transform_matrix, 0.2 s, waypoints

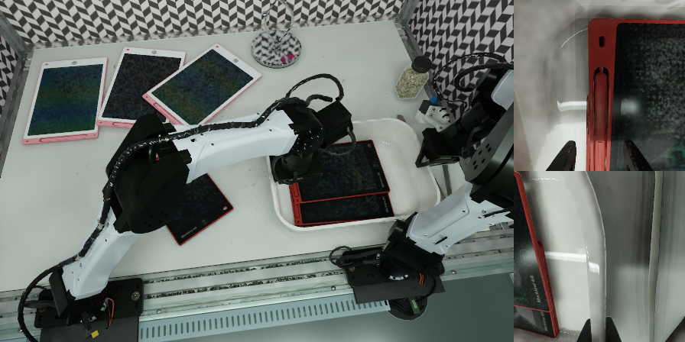R 198 -420 62, 2 22 -97, -1 -97 -22, 7. L 212 -133 38, 14 -7 -99, 2 -100 7, 34. Camera -109 -5 704, 46 -6 -89, -13 -99 0
right matrix: 1.000 -0.009 0.021 0.198 -0.013 -0.974 0.225 -0.420 0.019 -0.225 -0.974 0.062; gripper: 0.007
left matrix: 0.990 0.024 0.136 0.212 0.034 -0.997 -0.069 -0.133 0.134 0.073 -0.988 0.038; gripper: 0.034

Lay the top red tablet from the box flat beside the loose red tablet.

right matrix: 0.999 -0.018 -0.047 0.182 -0.006 -0.971 0.240 -0.414 -0.050 -0.239 -0.970 0.053; gripper: 0.000
left matrix: 0.990 0.006 0.138 0.211 0.014 -0.998 -0.054 -0.128 0.137 0.055 -0.989 0.019; gripper: 0.033
